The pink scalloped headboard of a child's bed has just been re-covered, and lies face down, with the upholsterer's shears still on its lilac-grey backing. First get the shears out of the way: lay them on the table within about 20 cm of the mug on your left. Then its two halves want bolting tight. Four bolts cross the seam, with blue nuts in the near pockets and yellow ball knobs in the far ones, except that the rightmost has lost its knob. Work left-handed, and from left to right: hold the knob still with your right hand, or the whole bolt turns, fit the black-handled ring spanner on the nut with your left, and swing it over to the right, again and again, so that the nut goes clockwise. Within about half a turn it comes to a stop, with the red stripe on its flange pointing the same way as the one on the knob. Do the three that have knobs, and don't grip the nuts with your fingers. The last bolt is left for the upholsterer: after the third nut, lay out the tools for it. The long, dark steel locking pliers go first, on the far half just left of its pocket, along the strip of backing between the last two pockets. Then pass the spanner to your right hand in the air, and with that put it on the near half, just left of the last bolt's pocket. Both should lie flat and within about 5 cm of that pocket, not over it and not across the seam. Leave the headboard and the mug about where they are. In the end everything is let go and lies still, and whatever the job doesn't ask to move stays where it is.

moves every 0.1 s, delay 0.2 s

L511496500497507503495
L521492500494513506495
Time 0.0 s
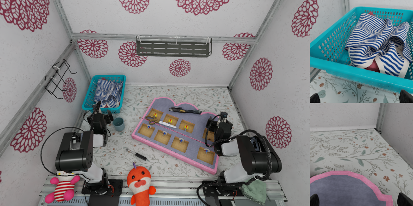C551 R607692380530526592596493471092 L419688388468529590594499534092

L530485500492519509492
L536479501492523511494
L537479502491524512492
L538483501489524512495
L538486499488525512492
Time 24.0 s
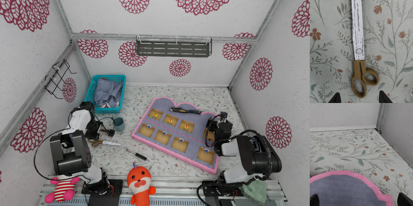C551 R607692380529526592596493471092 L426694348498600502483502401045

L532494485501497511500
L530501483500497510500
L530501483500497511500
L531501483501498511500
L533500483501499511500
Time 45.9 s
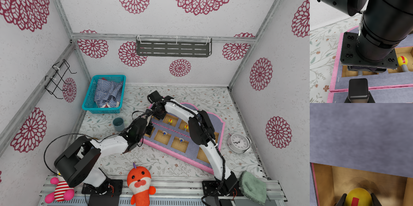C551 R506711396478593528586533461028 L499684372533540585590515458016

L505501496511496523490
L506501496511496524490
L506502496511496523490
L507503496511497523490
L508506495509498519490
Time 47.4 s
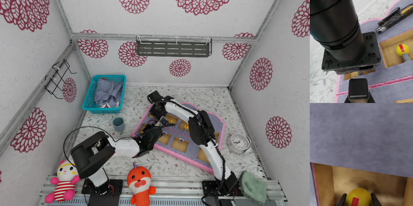C551 R506711396478593528586533461028 L507687369521536591579549463016

L493504487498500500490
L493505488
L492503489
L493501491500501499490
L493501492
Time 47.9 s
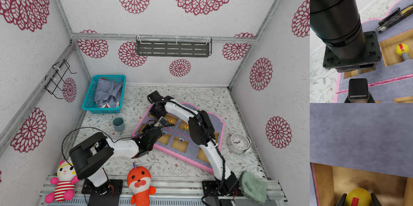C551 R506711396478593528586533461028 L506687368521536591579548463015

L494501493
L496501494
L496501494
L496501494
L496501494
L496501495
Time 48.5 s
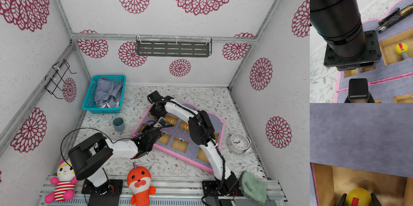C551 R506711396478593528586533461028 L506687367522535591579548463015

L498502497
L499503498
L499503499
L500502499
hold
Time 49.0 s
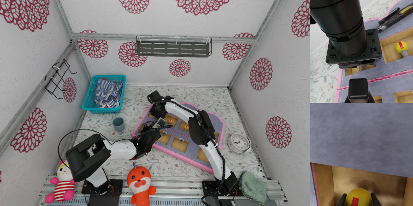C551 R506711396478593528586533461028 L505687366522535591579548463016

hold
L500501499496501495490
L500501499493502490490
L498499500491503485490
L495499502489503481490
L493498503488503478490
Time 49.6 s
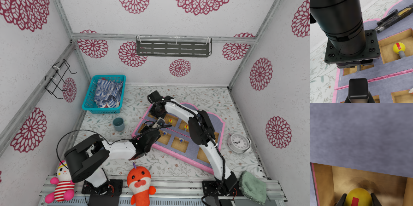C551 R506711396478593528586533461028 L504686366525536590582541461016

L493498504487504477490
L493498505487504476490
L493498505487505476490
L493498504488505475490
L493498503488505475490
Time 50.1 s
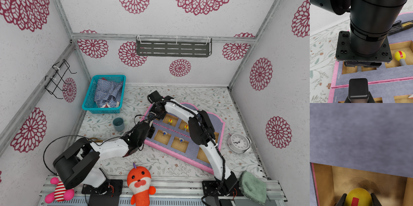C551 R506711396478593528586533461028 L498684370535540585590512458016

L492498504489504476490
L491497506491504476490
L490498507492503476490
L489498507492503477490
L490499507492503477490
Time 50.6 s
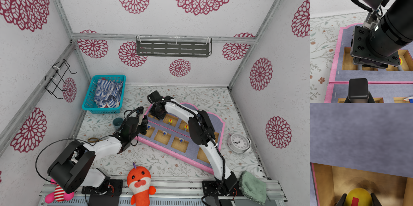C551 R506711396478593528586533461028 L491685373545541580589482459016

L491501506493503480490
L494501505495502484490
L496501505496502485490
L496501505497502487490
L496501506497502487490
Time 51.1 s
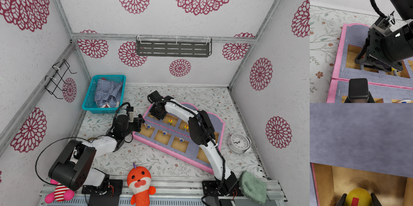C551 R506711396478593528586533461028 L485686375552538576583459463016

L497500505498502490490
L497501504498502491490
L497501504498502492490
L496503505498501492490
L497502504499501494490
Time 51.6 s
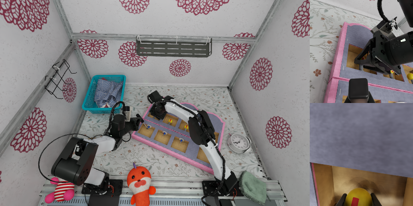C551 R506711396478593528586533461028 L483687376557536574578447466016

L499501503500501496490
L500500502
L500500503
L500500503
L500500503
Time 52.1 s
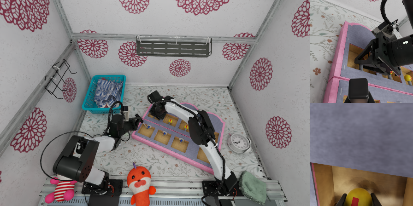C551 R506711396478593528586533461028 L482688377558535574576443467015

L501500502
hold
hold
hold
hold
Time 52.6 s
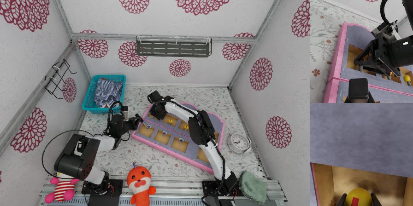C551 R506711396478593528586533461028 L482688377559533574575442466016

L501500501501500502490
L502500501501501504490
L503497504502501504490
L504494506502501505490
L505494508502500505490
L506495509502499505490
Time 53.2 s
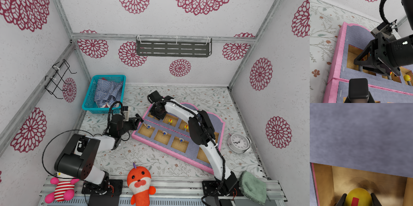C551 R506711396478593528586533461028 L483688377559534573575444465016

L507496508503499505490
L507498507503499505490
L505497506503499504490
L502498505502499503490
L501498504502499502490
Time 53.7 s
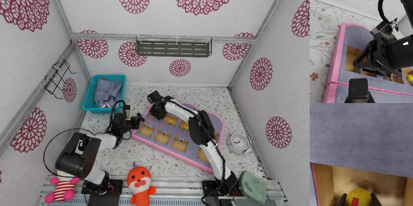C551 R506711396478593528586533461028 L485688379558535574577447465016

L501498503
L501498503
L501498503
L502498503
L501499502
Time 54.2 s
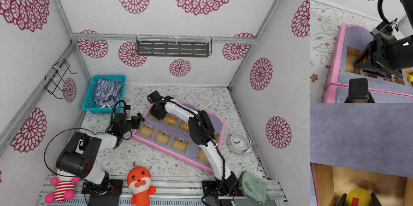C551 R506711396478593528586533461028 L485688379558535574577448464016

hold
hold
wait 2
L498500500502498506490
L497502499504496511490
L499501497506495518490
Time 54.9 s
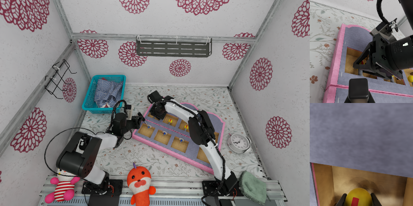C551 R506711396478593528586533461028 L485688379558535574578449463016

L501501495507495523490
L502500494508495526490
L503500494509495527490
L503500494509495527490
L503500494510495527490
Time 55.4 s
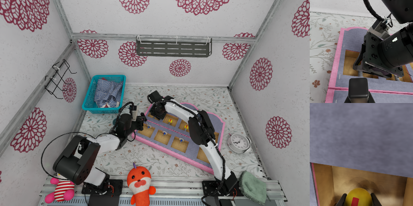C551 R506711396478593528586533461028 L490685377549537579587472459016

L504500494510495527490
L504500494510495527490
L504500494510495527490
L504500494510495526490
L505500494511495526490
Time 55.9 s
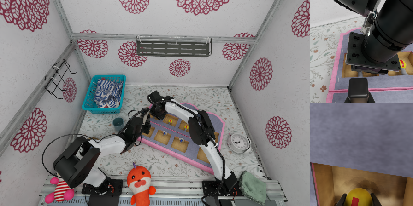C551 R506711396478593528586533461028 L497684373537538585591505458016

L505500494511495526490
L505501494511495525490
L506501494512496525490
L506502494512496524490
L507503494512496524490
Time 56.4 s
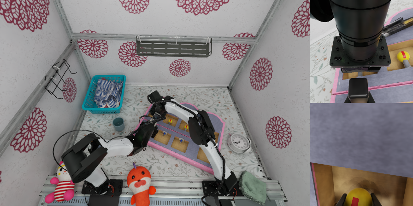C551 R506711396478593528586533461028 L504686370526536590584537461016

L508507493509498520490
L509509493506500515490
L505507494503500509490
L499503497497500498490
L493500499492501488490
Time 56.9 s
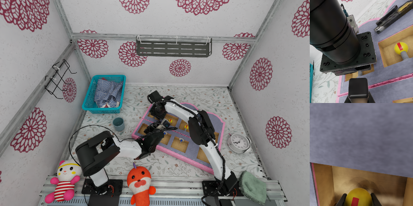C551 R506711396478593528586533461028 L509689368518531593573559466015

L490498501492500486490
L489497500492500486490
L491499499494500490490
L492502495495500494490
L493504492496499497490
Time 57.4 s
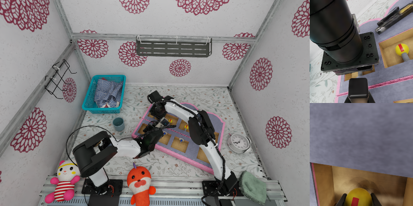C551 R506711396478593528586533461028 L507687369520534592578551463015

L493504489497499498490
L492505486498499499490
L492505488
L492503490499500499490
L493501492500501498490
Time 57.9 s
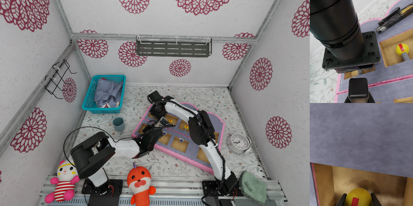C551 R506711396478593528586533461028 L507687368520535592578551464015

L493501492
L494500493
L495500495
L495501495
L495502495
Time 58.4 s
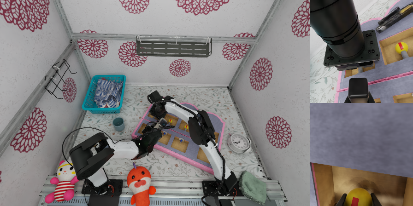C551 R506711396478593528586533461028 L506687367520534592578550464016

L495502495
L496502496
L498501497
L499501499
hold
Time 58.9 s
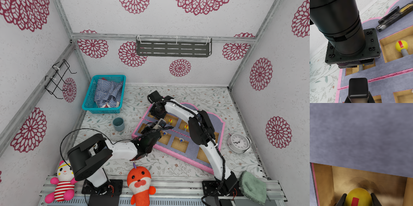C551 R506711396478593528586533461028 L505687366521534592578550463016

hold
hold
hold
hold
L500500500497502495490
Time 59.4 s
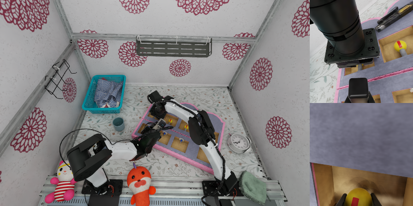C551 R506711396478593528586533461028 L505687366522534591579549463016

L501499500495504490490
L497498501492503484490
L496498502490503481490
L494498503488504479490
L494498503488505478490
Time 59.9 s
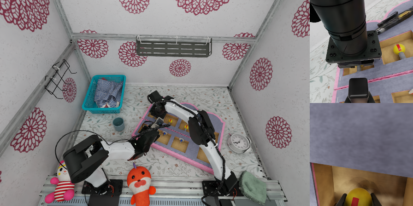C551 R506711396478593528586533461028 L503686367527535590584537460016

L494498504488505477490
L494498504488505476490
L494498504488505476490
L494498504488505476490
L492499504489504477490
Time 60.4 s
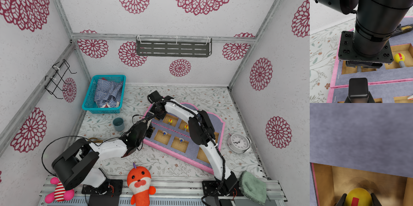C551 R506711396478593528586533461028 L497684370537538585590507458016

L491499505490504477490
L490500506491503478490
L489498507492503478490
L489499507493503479490
L490501506494503481490
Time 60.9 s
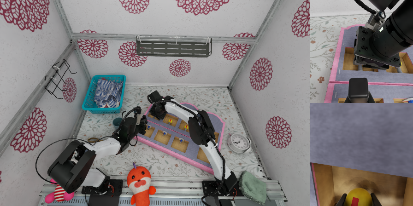C551 R506711396478593528586533461028 L490685373546539580589476460016

L495502505495503485490
L497502505496503486490
L497501505497502487490
L496503505497502488490
L498502504498502491490
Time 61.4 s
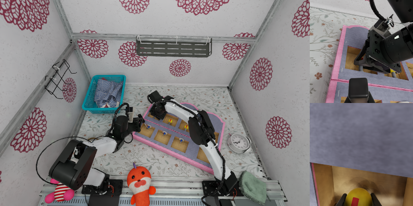C551 R506711396478593528586533461028 L485686375553535577582456464016

L498502504498502492490
L497503504498502493490
L496503504498502493490
L498502504500502495490
L500501503501502497490
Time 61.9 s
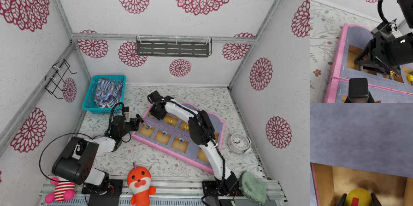C551 R506711396478593528586533461028 L483687376556534576578447466016

L502500503
L501500502
L501500502
L501500503
L501500503
